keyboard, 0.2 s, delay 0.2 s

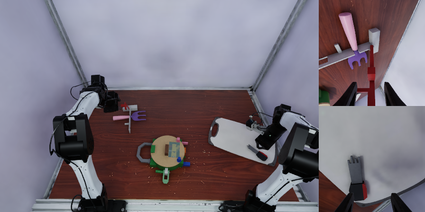R 499 798 439, 3 100 9, 77 -9 63, 51. L -232 711 632, 32 81 49, -7 -50 87, 43. Camera 862, -1 75 66, 100 2 0

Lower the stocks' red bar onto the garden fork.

R> d2 f1 s5 k1
